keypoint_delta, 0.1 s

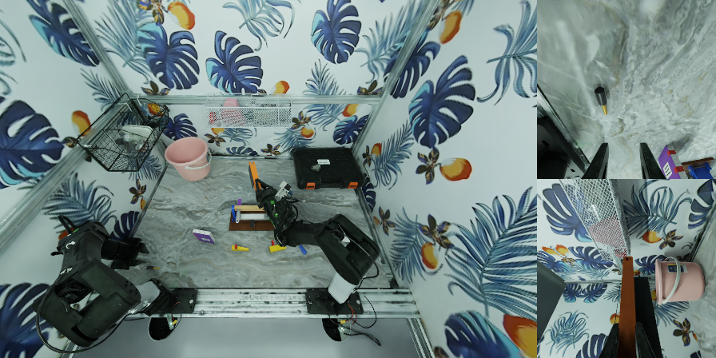R -41 574 442, -49 -16 86, -18 98 8, 14. L -477 721 194, 17 98 11, 6 -12 99, 29. Camera 808, 0 78 63, 100 0 0

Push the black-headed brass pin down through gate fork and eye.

R500500500497514501502486499 L492511495500506475502497484
